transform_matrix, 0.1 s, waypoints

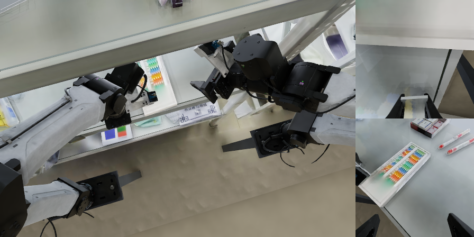R 221 -102 127, 56 51 -65, 67 -74 -1, 94. L 208 162 19, 16 17 -97, -99 -1 -16, 27. Camera 23 27 685, 17 -5 -98, -28 -96 0
right matrix: 0.486 0.668 0.563 0.221 0.429 -0.744 0.512 -0.102 0.761 -0.007 -0.649 0.127; gripper: 0.094
left matrix: 0.039 -0.987 0.157 0.208 -0.986 -0.012 0.169 0.162 -0.165 -0.161 -0.973 0.019; gripper: 0.027

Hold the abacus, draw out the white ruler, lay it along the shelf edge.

right matrix: 0.491 0.661 0.567 0.221 0.427 -0.751 0.504 -0.102 0.759 -0.006 -0.651 0.126; gripper: 0.095
left matrix: 0.039 -0.987 0.157 0.208 -0.986 -0.012 0.169 0.160 -0.165 -0.161 -0.973 0.019; gripper: 0.038
